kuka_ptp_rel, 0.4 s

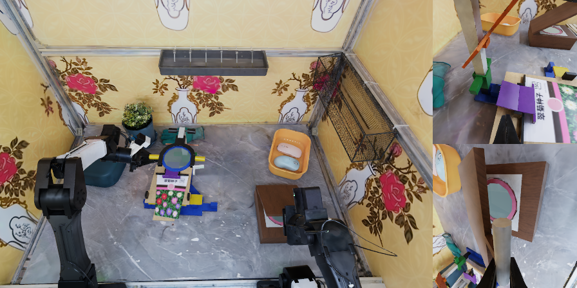R joints 5 39 48 -71 2 94, 164 -296 182, 48 0 -88, -88 0 -48, 14. L joints 0 124 90 -42 68 72, 438 151 134, 9 -92 -37, -99 -11 3, 0. Camera -133 -62 902, 64 -2 -76, -2 -100 1

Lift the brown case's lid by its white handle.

R: PTP_REL {A1 -1.63, A2 5.94, A3 6.29, A4 9.63, A5 -0.70, A6 -1.46}
R: GRIP(7.4)
